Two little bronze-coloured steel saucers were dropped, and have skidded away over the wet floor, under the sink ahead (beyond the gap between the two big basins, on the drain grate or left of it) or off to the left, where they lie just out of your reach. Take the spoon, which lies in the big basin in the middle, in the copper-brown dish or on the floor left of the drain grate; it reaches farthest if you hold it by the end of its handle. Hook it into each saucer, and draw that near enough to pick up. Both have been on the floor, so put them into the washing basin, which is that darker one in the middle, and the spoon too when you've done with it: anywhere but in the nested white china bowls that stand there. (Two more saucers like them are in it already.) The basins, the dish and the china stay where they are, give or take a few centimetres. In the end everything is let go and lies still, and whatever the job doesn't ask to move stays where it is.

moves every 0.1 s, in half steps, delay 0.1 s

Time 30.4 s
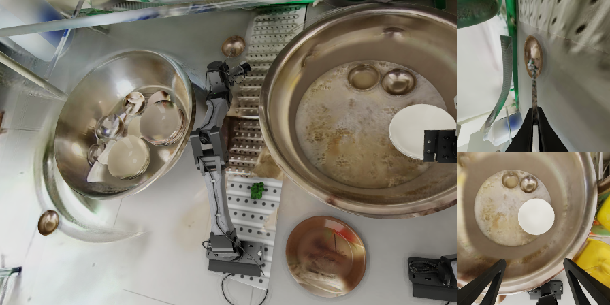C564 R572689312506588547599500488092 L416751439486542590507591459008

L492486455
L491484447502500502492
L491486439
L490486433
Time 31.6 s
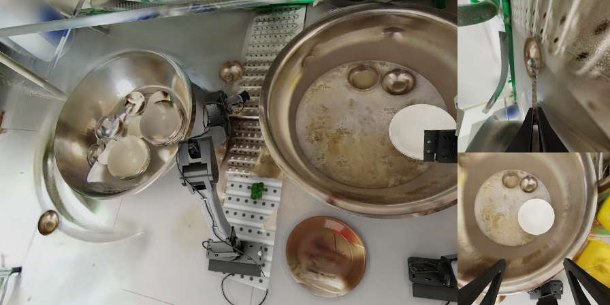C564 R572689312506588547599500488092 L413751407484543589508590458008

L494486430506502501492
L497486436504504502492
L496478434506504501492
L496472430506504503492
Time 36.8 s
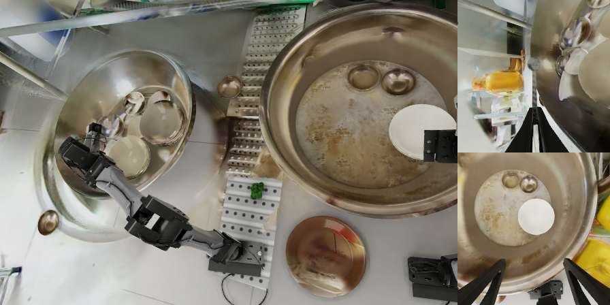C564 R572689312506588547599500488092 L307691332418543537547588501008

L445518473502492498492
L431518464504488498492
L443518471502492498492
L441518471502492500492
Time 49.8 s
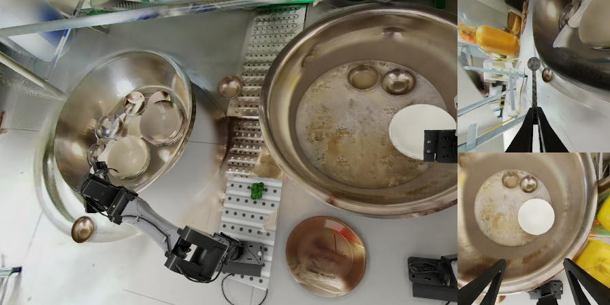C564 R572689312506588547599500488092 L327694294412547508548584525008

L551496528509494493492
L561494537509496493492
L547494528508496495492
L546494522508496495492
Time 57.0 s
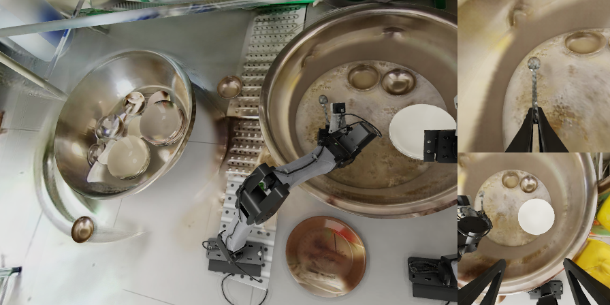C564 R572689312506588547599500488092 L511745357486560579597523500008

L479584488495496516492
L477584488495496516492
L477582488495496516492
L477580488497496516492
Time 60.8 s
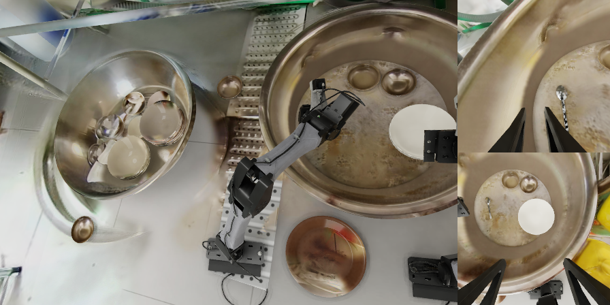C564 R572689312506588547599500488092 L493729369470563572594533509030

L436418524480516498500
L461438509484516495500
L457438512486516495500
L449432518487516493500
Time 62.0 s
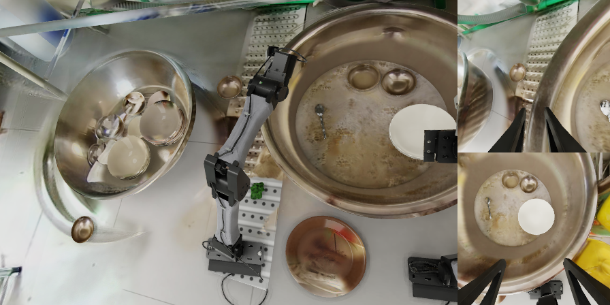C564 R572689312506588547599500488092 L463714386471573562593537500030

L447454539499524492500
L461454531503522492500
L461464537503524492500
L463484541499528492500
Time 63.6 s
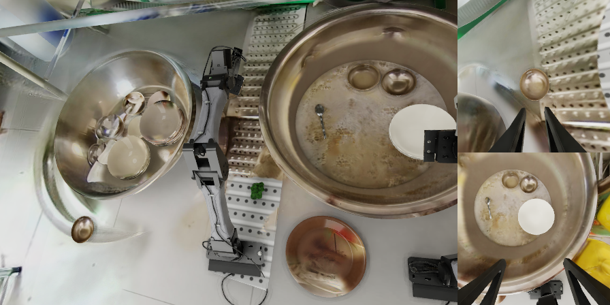C564 R572689312506588547599500488092 L429733407487581557586538467030

L516532527509526491500
L518532523509524491500
L516534521507522491500
L514530519507518491500
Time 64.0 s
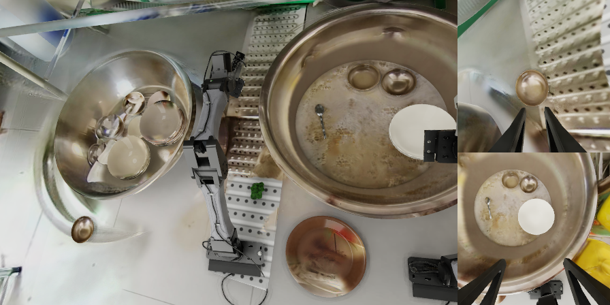C564 R572689312506588547599500488092 L429739408490581557584538461030

L512524519507516491500
L512522517507516489500
L512520517507516489500
L509522515505516490500
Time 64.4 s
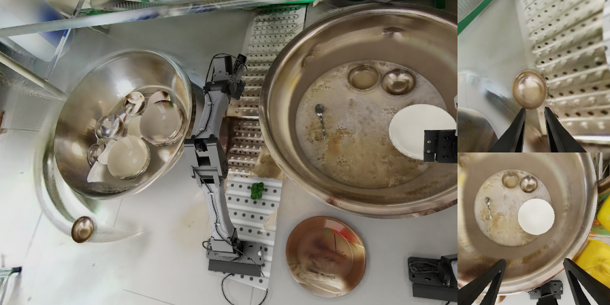C564 R572689312506588547599500488092 L430743409491581558583538459030

L509522515505516492500
L511516513505516492500
L511510511505514492500
L511506511505514490500
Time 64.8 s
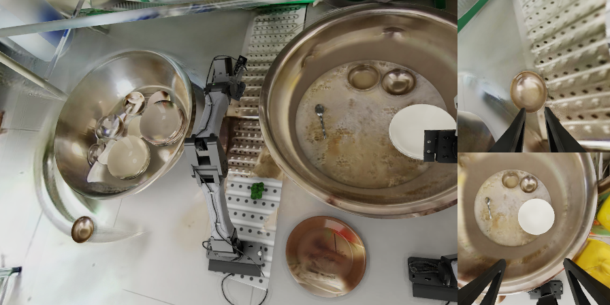C564 R572689312506588547599500488092 L429745409492581558582538458030

L511504511505512490500
L511504511505512490500
L511506511505512490500
L511506507503512492500
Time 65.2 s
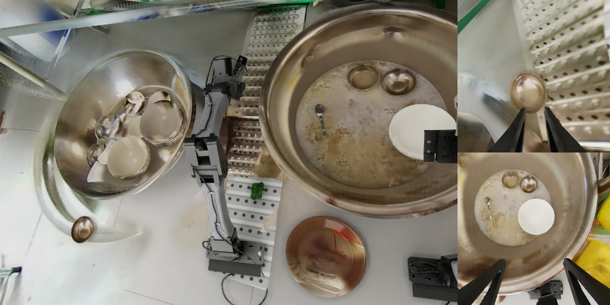C564 R572689312506588547599500488092 L430745410493581559582538458030

L510504505501510494500
L510502503502506496500
L508498501
L504498500
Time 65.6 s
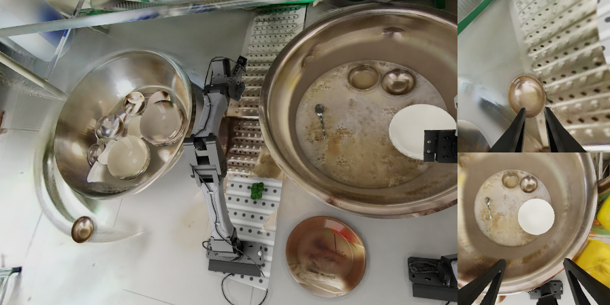C564 R572689312506588547599500488092 L430746411498580560582536455030

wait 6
L500496500
hold
L500496500
L500502502
L500508504
L499528508
L499546514
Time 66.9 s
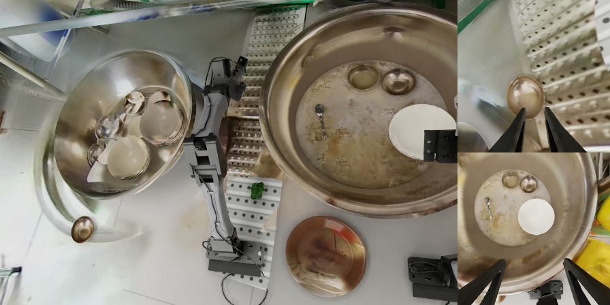C564 R572689312506588547599500488092 L431746411499580560582535454030

L499564514
L499572512
L497558508
L499542508
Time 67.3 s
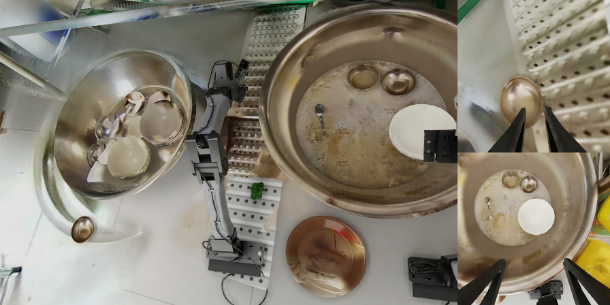C564 R572689312506588547599500488092 L431754412499580559582535454030

L499532508
L499530508
L496530504
L496532502
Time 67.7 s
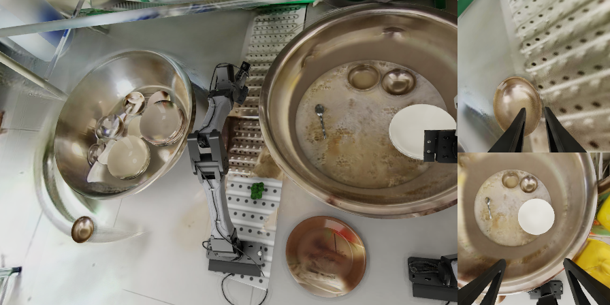C564 R572689312506588547599500488092 L431757413499580560582535454030

L498532502
L498532502
L498534502
L496532500
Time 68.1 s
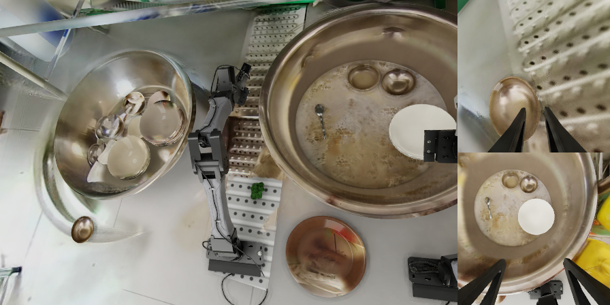C564 R572689312506588547599500488092 L431760413499580560582536454030

L498526502
L498524500
L498524498
L496524496
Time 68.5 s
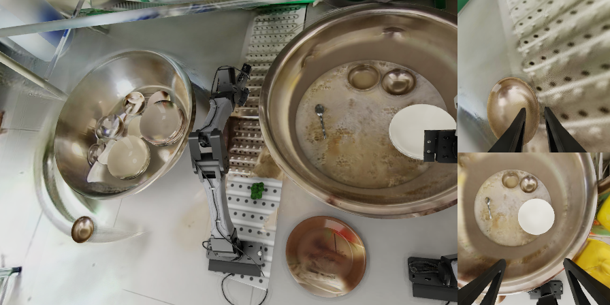C564 R572689312506588547599500488092 L431760413499579561582536455030

L496524496
L498524496
L498524496
L497522494
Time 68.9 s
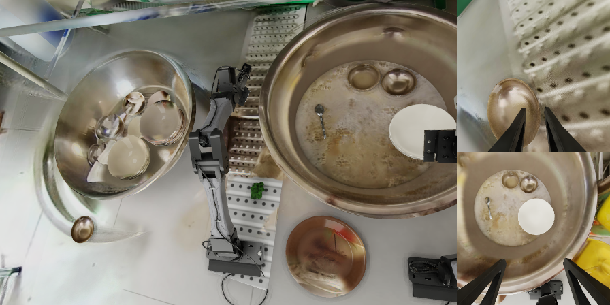C564 R572689312506588547599500488092 L431760414499578562582536455030

L497522490494500501500
L499522490492500501500
L499522488492500501500
L499522488492500501500
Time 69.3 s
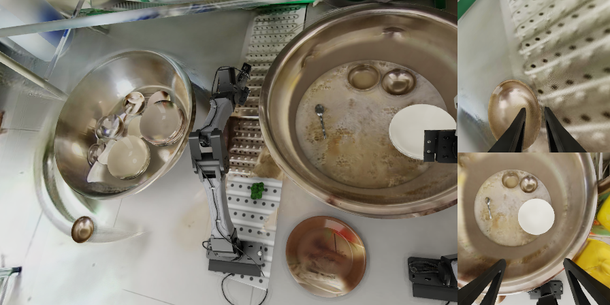C564 R572689312506588547599500488092 L431760414499578563582537455030

L499522488492500501500
L499522488492500501469
L499520488492500501469
L499514490494500501488
L499508492494500499493
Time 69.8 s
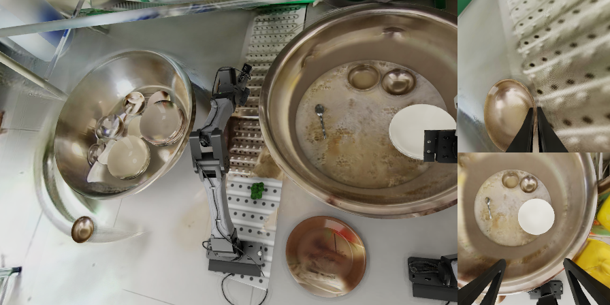C564 R572689312506588547599500488092 L431762414499578563581537455007

L499508492494500499493
L499508492494500499493
L501494492
L501482494498500500493
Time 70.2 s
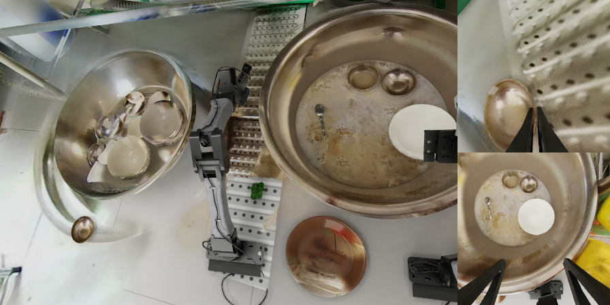C564 R572689312506588547599500488092 L431762414499578562581537455007

L503456494
L503432494
L511388493502504500493
L520346496508506499493
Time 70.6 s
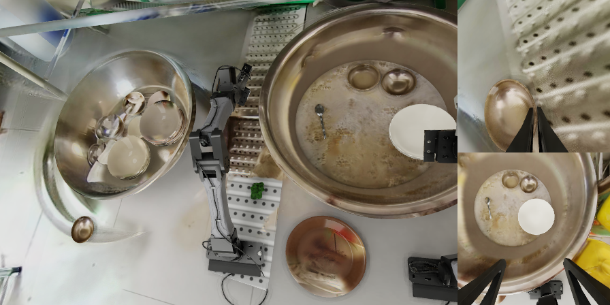C564 R572689312506588547599500488092 L431761413499580560581536454007

L518352502512506499493
L519356510518506498493
L537318515528512498493
L536318521534510497493
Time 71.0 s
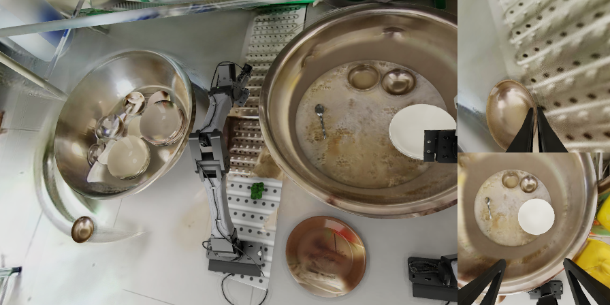C564 R572689312506588547599500488092 L431760409498586551580532450007

L532322527536510497493
L524326540542508496493
L516334547544506494493
L512334549544506494493
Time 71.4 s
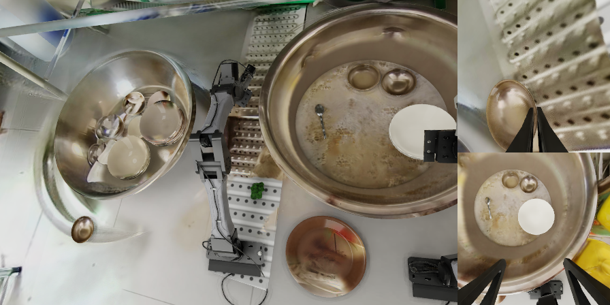C564 R572689312506588547599500488092 L434758406499588547579530447007

L512334551546506494493
L512338549544504496493
L510358545540504497493
L529346530536510497493
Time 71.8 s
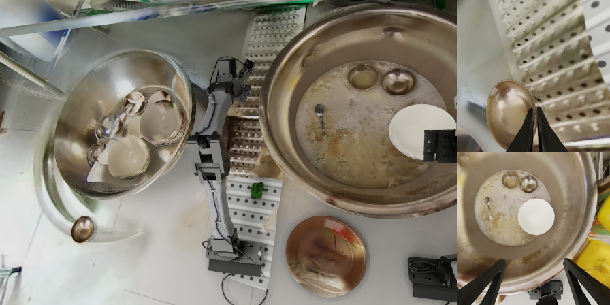C564 R572689312506588547599500488092 L435748408500584554579533448007

L551350506528516500493
L569356482520522502493
L583372461512528503493
L586390446506530505493
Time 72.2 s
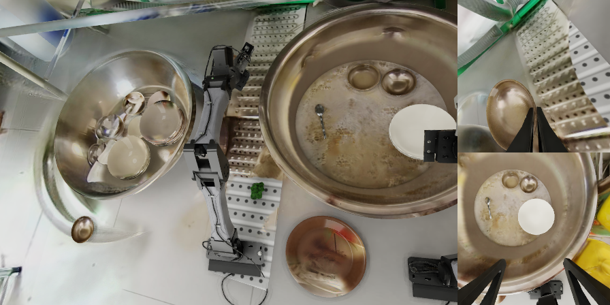C564 R572689312506588547599500488092 L442724411505573568575542449007

L587414438501530506493
L589428434499530508493
L589456436495528506493
L585476440493526507493
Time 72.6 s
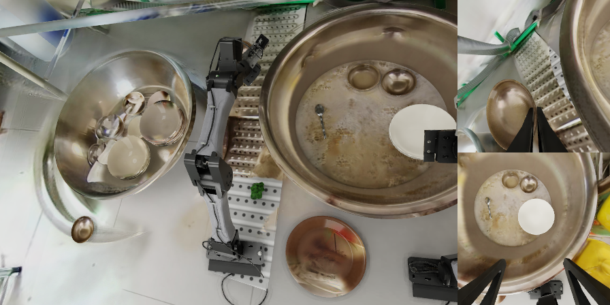C564 R572689312506588547599500488092 L457707404515570570565547440007

L578490447491522507493
L549500462490514505493
L549504464490512505493
L557510461490512505493
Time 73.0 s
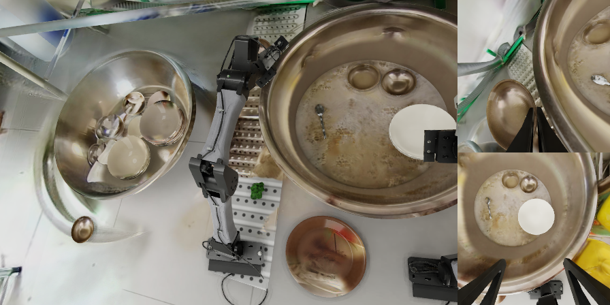C564 R572689312506588547599500488092 L470703397522571567556547432007

L568514456490514505493
L559516463490512505493
L557518461491510507493
L555516459491508507493
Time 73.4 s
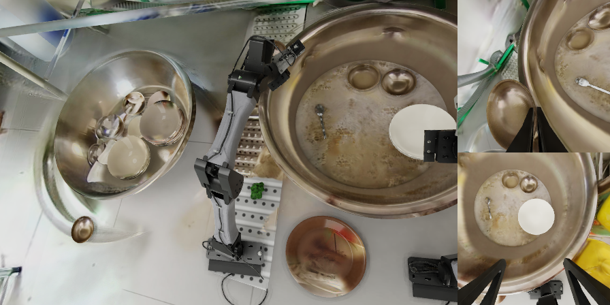C564 R572689312506588547599500488092 L482702391528572563549546426007

L560524455491510507494
L541528466491504507493
L545534464491506507493
L545540464491506507494
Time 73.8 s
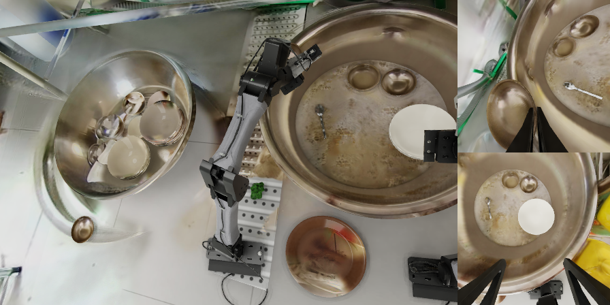C564 R572689312506588547599500488092 L492701385532573560543545422007

L553546459489508507493
L559560459489510507493
L563574460487512507494
L561584467486512505493
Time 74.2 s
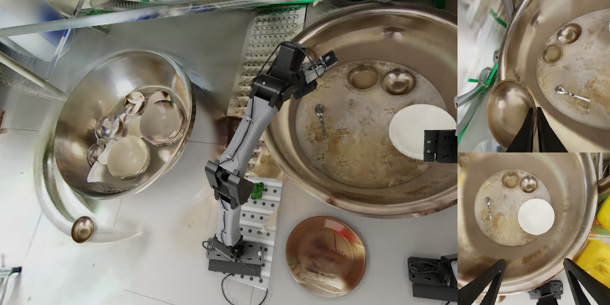C564 R572689312506588547599500488092 L502703379536574556536545418007

L564584474490512503494
L568592476490514503493
L572600476490516503494
L553588485490512503494
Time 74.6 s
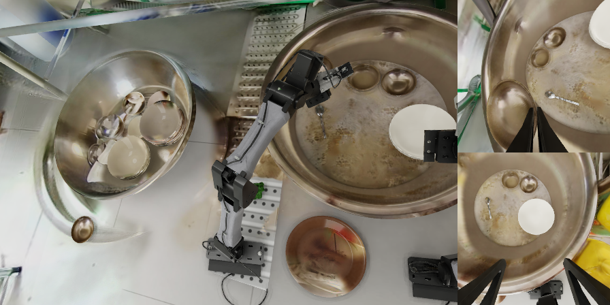C564 R572689312506588547599500488092 L512708373540575552529543415007

L553600485488512505494
L553614483486514505494
L562632479485516507494
L550622480485514509493
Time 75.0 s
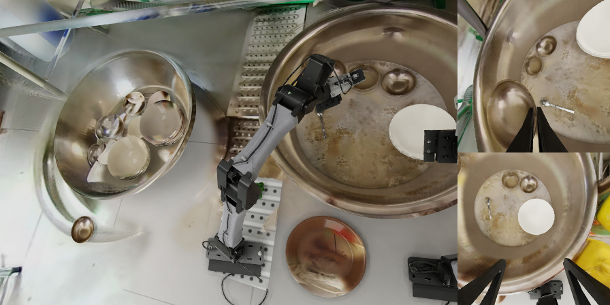C564 R572689312506588547599500488092 L519712369545575549524543413007

L552624475487514509494
L548624474489514507493
L554632469489516507494
L542618476489512507494
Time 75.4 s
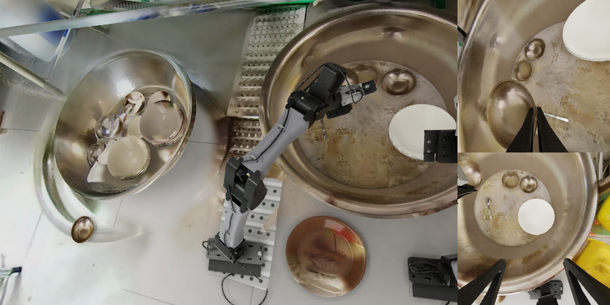C564 R572689312506588547599500488092 L527720365548576543516541410007

L540624478489512507494
L534630477489510507494
L536642475489512507494
L526652476487510509494
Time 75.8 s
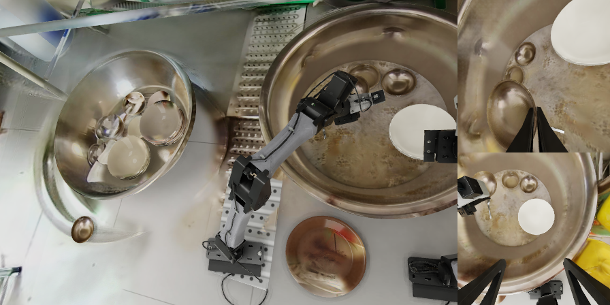C564 R572689312506588547599500488092 L533728362551576540511540409007

L517646483489508509494
L505632490489504507494
L500616496491502507494
L500606496492500505494
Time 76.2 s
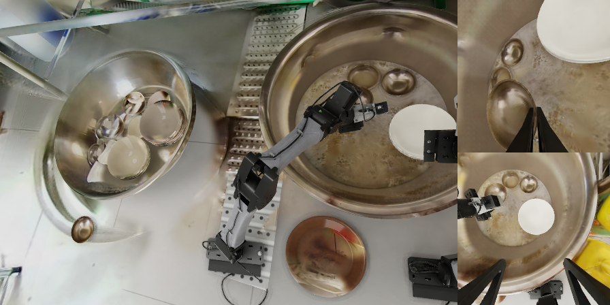C564 R572689312506588547599500488092 L536740359552578536507538408006

L498602496493500507494
L493602493491500507494
L493600493491500509494
L491600491489500509494
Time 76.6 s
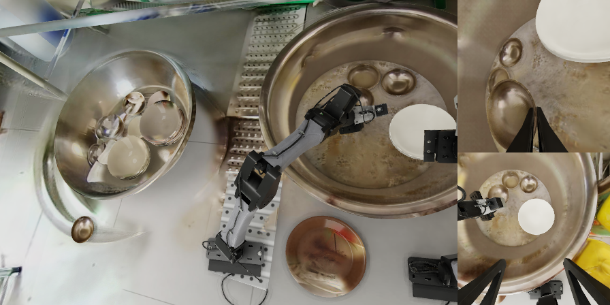C564 R572689312506588547599500488092 L537743360553576537507539408006

L489600491489500509494
L487602489489500509494
L487598489489500511494
L487592489489500511494
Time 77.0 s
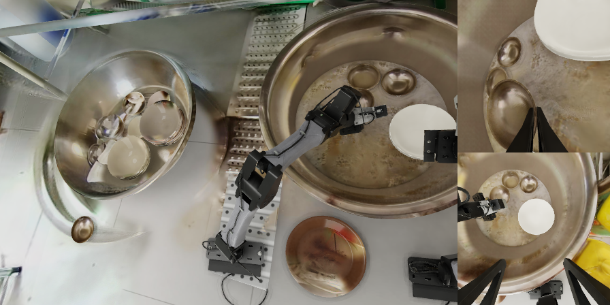C564 R572689312506588547599500488092 L538746360554576537507539408006

L487586489489498511494
L487582489489498509494
L487582489489498509494
L487582489489498511494
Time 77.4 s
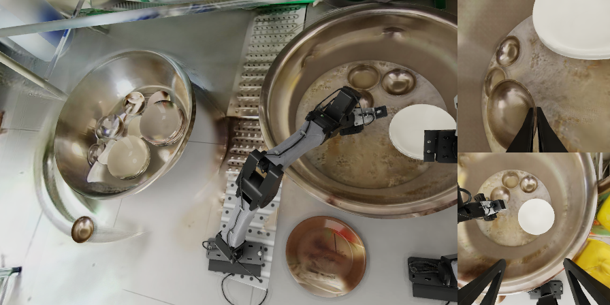C564 R572689312506588547599500488092 L538747360554576537507539408006

L485576489489498511494
L489550491493498507494
L494516497
L502492504
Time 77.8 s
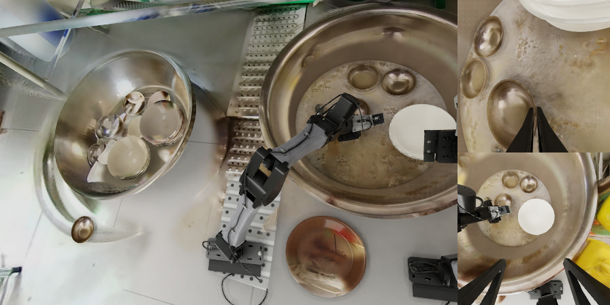C564 R572689312506588547599500488092 L535758358549581532505534406006

L504486506
L502488504
L500490502
L500490502
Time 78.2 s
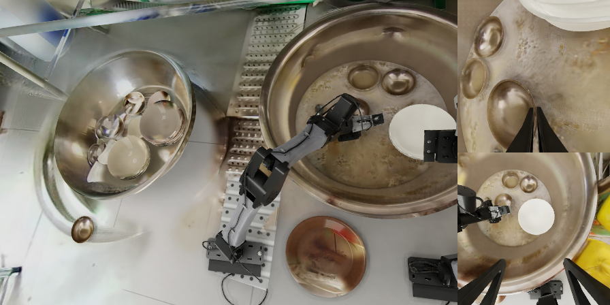C564 R572689312506588547599500488092 L536758359550580533505535407006

L500492502
L500492502
L500492502
L500492500
L500492500
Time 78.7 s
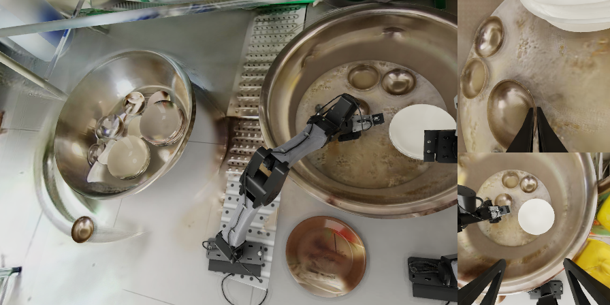C564 R572689312506588547599500488092 L536758359550580533506535406006

L500490500500500500514
L500488502500500500512
L500484500500500500521
L500480500500500500511
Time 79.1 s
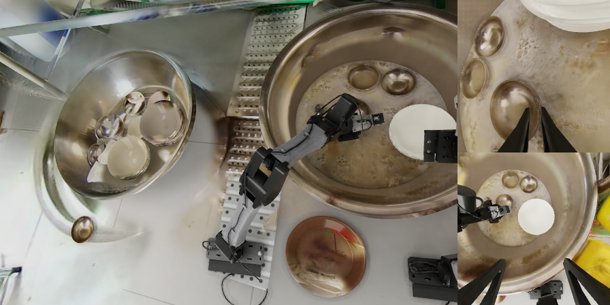C564 R572689312506588547599500488092 L536758359550580533506535406020

L500466500502500500508
L498452502
L494428501502500498500
L492402499
